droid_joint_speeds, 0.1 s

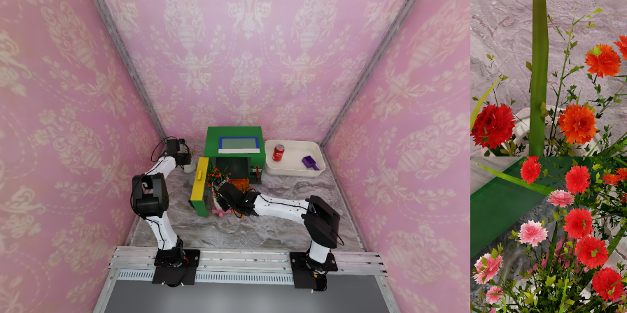R joints 63 104 72 -12 12 11, 256 118 126, 49 51 -70, 73 -69 1, 19. L joints 7 110 80 -20 4 5, 506 357 108, 64 0 -77, 0 -100 1, 49. Camera -100 40 889, 63 2 -78, 2 -100 0

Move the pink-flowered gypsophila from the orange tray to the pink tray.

[-0.01, 0.00, -0.01, 0.04, 0.00, 0.00, 0.46, 0.00, 0.00, 0.00, 0.00, 0.00, 0.00, 0.52]
